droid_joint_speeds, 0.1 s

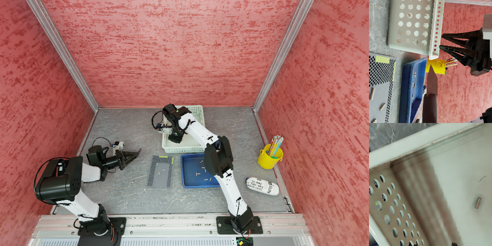R joints 36 133 127 -75 0 -36, 397 -17 106, 14 10 -98, 94 -32 10, 25. L joints 10 96 22 47 74 -65, 304 192 102, 40 -90 -14, 8 -11 99, 10. Camera -133 -58 888, 64 -1 -77, -1 -100 0

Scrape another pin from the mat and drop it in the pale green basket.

[0.15, -0.09, -0.11, -0.03, 0.03, -0.07, 0.74, 0.00, 0.00, 0.00, 0.00, 0.00, 0.00, 1.00]
